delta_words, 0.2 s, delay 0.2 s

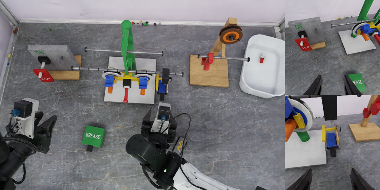R 56 705 186, 13 38 92, 99 4 -16, 57. L -266 603 147, 24 54 81, 96 -1 -28, 36. Camera 817, 0 94 33, 100 0 0

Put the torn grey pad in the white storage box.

R right 31 down 17 near 49 tipnear 17 cw 8 tipleft 5 open 1 L right 0 tipaway 0 open 1
